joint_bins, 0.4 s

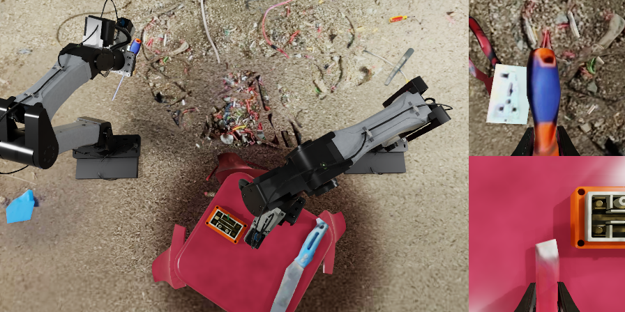R joints 118 105 109 -73 -11 -26, -223 -49 246, -34 23 -91, 56 83 0, 20. L joints -15 65 34 -31 2 5, 249 328 79, 43 -16 -89, -35 -94 0, 23. Camera -255 21 1019, 21 0 -98, -2 -100 0

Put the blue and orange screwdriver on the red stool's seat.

128 127 128 128 127 128 95 127 128 127 128 128 128 0
